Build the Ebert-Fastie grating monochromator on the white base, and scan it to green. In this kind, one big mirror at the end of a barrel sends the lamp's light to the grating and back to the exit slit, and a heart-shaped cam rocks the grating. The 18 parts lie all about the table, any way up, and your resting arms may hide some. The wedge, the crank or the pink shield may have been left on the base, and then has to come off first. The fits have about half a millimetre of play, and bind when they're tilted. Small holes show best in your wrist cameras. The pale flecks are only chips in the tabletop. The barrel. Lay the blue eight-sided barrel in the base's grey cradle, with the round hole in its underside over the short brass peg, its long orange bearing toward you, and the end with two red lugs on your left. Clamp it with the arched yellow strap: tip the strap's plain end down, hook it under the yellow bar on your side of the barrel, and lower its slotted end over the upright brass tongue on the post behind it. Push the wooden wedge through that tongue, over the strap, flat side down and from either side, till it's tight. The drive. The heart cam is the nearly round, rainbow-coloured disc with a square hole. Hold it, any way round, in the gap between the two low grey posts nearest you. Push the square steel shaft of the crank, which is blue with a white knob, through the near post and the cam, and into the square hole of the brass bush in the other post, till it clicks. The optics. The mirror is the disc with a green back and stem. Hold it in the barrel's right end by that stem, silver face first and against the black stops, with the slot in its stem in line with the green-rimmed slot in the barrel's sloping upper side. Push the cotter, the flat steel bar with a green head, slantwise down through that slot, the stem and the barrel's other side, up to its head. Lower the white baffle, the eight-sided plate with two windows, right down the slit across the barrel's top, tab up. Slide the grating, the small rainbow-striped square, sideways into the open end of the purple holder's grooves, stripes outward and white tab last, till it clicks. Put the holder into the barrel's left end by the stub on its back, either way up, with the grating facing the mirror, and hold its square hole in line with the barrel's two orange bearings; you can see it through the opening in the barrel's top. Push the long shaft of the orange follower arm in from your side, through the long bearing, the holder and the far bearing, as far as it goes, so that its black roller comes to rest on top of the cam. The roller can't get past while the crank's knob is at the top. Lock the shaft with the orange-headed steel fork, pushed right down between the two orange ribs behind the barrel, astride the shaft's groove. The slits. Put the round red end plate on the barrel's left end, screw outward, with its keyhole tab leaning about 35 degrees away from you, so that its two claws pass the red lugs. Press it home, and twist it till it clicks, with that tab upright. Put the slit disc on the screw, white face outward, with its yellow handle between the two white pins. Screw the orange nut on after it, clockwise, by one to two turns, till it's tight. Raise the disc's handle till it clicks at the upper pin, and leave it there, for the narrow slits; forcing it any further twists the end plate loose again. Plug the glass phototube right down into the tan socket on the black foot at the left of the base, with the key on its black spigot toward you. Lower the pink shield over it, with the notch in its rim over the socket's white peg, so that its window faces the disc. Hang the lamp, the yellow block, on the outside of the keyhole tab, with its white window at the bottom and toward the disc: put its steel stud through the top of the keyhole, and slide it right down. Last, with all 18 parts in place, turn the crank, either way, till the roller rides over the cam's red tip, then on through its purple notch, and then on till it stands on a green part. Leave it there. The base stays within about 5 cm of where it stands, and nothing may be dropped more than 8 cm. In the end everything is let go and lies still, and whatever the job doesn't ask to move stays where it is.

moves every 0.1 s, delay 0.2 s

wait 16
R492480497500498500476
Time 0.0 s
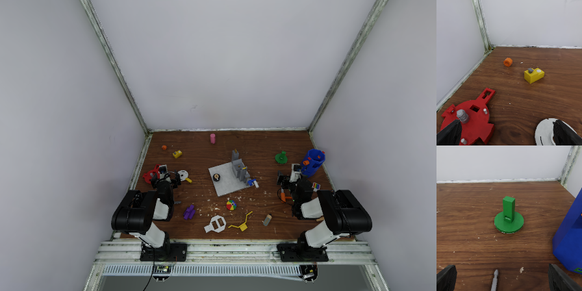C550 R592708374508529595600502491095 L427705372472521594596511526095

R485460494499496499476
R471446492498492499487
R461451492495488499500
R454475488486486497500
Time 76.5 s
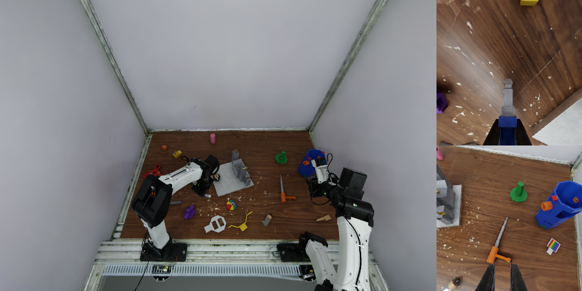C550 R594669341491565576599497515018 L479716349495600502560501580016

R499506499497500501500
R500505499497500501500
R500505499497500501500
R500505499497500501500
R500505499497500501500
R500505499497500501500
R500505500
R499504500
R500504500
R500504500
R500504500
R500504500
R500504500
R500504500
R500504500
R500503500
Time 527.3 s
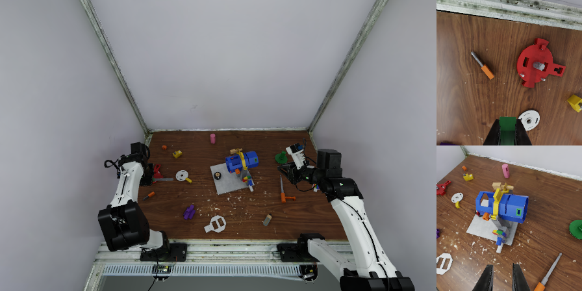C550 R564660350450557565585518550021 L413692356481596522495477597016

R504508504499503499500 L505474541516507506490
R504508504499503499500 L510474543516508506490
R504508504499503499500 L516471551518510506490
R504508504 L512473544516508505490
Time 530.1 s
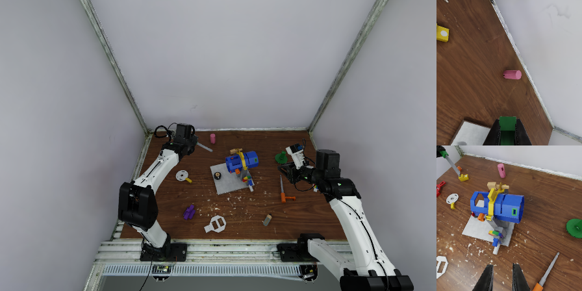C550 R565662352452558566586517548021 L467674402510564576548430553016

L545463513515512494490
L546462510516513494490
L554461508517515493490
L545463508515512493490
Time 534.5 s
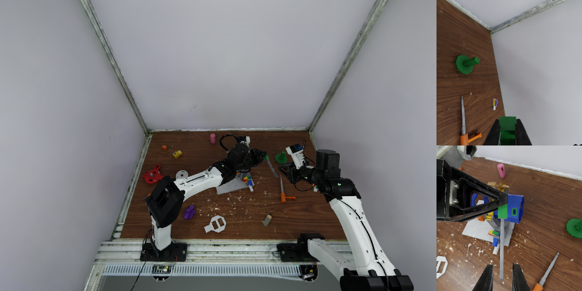C550 R565662352452558566586517548021 L554666372581527552543412480016

L509479496506504493490
L509479496506504493490
L509479496506504493490
L509479496506504493490
L508480496506504494490
L506484497505503495490
L504488499503502496490
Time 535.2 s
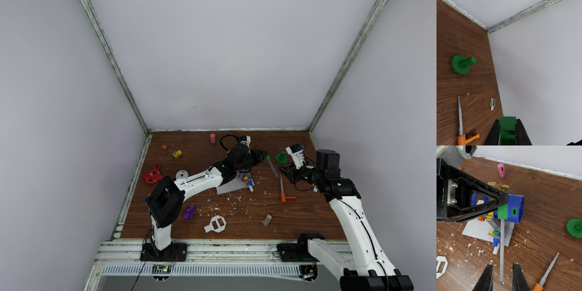C550 R565662352452558566586517548021 L555664371582525551541411478016

L502491500502501497490
L502493500
L501493501
L501494501
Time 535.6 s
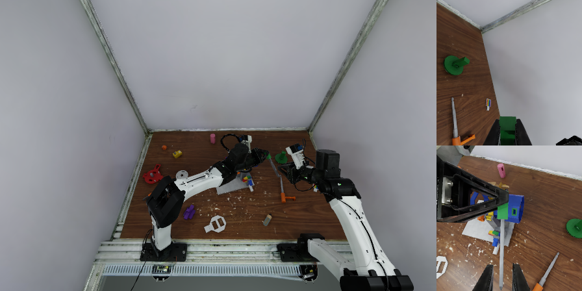C550 R565662352452558566586517548021 L556662371584522550538411475016

L501494501
L501494501
L501494501
L501494501
L501494501
L501495501
L501496501
L501496501
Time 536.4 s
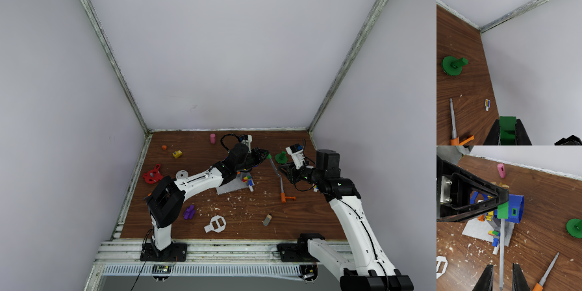C550 R565662352452558566586517548021 L556662371584521550537411474016

L500496501
L500495500
L500495500
L500495500
L500495500
L500495501
L500495500
R496504503 L500496500
R493508507 L500495500
R490511510 L500495500
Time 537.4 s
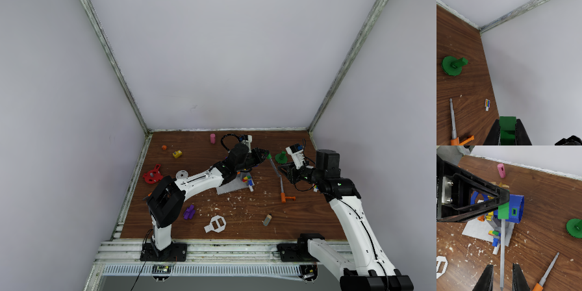C550 R565662352452558566586517548021 L556662371584521550537411474016

R489510511 L500496500
R492505509 L500495500
R494501509 L500496500
R494500509 L500496500
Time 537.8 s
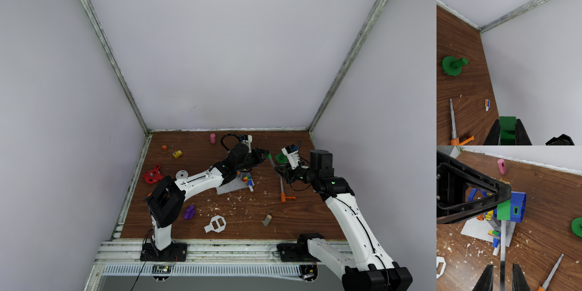C550 R563667354452559565586517548021 L556662371584521550537411474016

R493502509 L500495500
R493503508 L500496500
R495502507 L500496500
R495501507 L500496500
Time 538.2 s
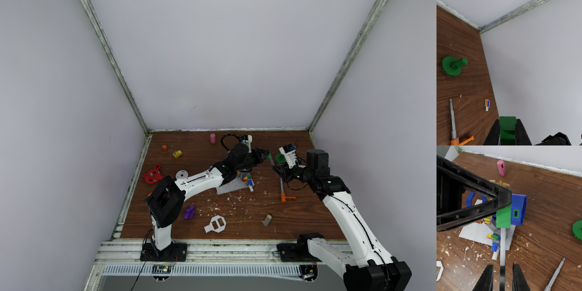C550 R561668356452559565586517548021 L556662371584521550537411474016

R494502507 L500496501
R494502506 L500496500
R496501504 L500496500
R497499503 L500496500
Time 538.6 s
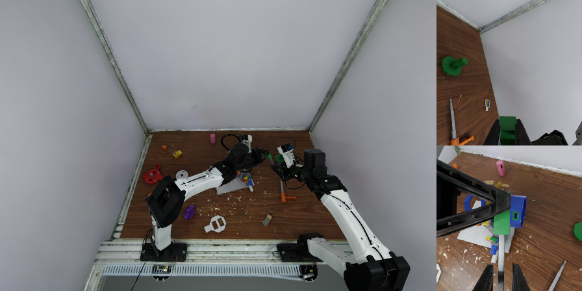C550 R560669358452559566586517548021 L556662371584521550537411474016

R497498502 L500496500
R497498501 L500496500
R498499501 L500496500
R498499501 L500496500
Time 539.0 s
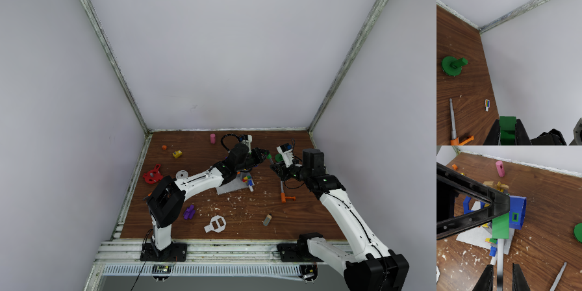C550 R560670359453558566586517547021 L556662371584521550537411474016

R498499500 L500497500
R497499500
R498499501
R498499501
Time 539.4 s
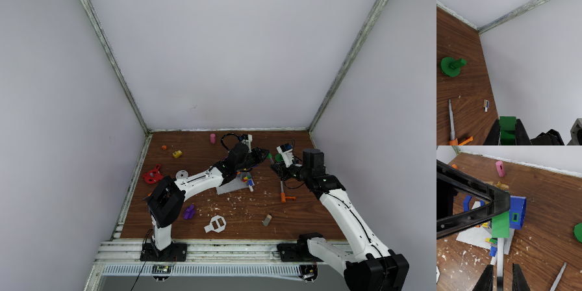C550 R560670359453558566586517547021 L556661371584520550537411474016

R498499500
R498499500
R498499500
R498499500
R497499500
R498499500
R498499500
hold
R499499500500500501479
R499499500500500501479
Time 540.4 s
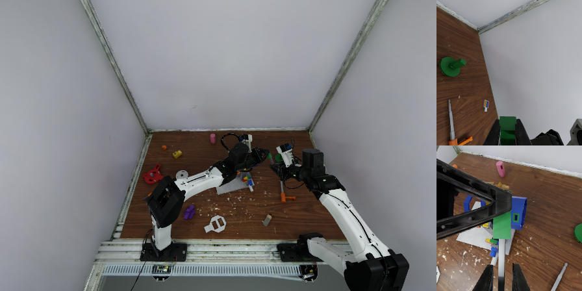C550 R559670359452558566586517548021 L556661371584520550536411474016

R499499500500500501494
hold
hold
hold
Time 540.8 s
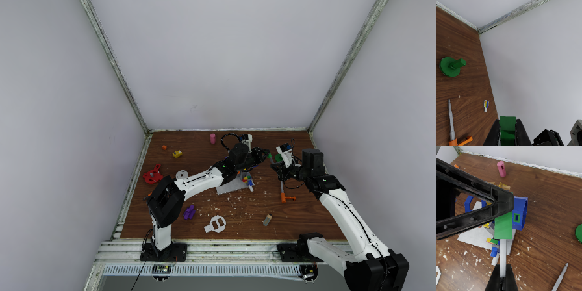C550 R559670359452558566586517548005 L556661371584520550537411474016

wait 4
L499500500500500500514
L500500500500500500509
L500500500500500500507
hold
hold
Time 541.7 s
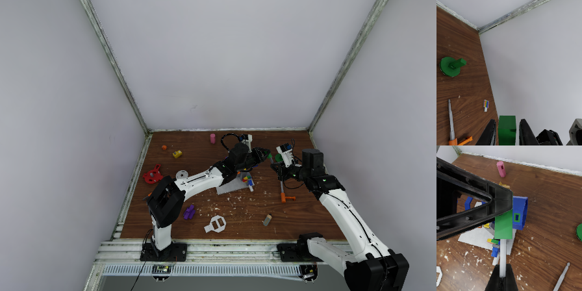C550 R559670359452558566586519547005 L556661371584520550536410474025

hold
hold
hold
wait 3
L491499495
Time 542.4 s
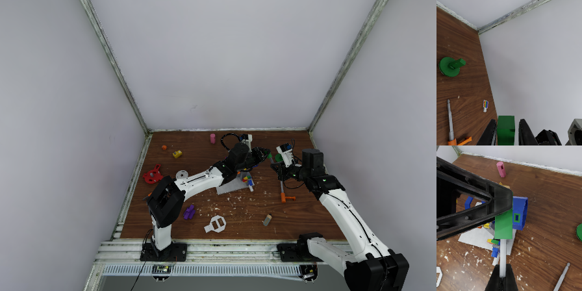C550 R559670359452558566586518547005 L556661371584520550536410474025

L482498490
L475497485
L471495484
R498485495505495498496 L468492486
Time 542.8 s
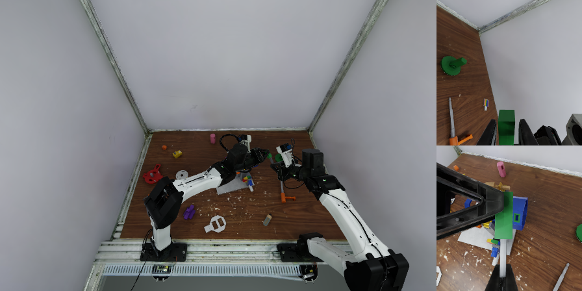C550 R559670359452558566586518548005 L554660369584520550536410474025

R496471490509490496496 L465493489501499501500
R491463487513486495496 L459493493500497502500
R486459485516483495496 L455495495500496503500
R484467485515483495496 L453499498499495505500
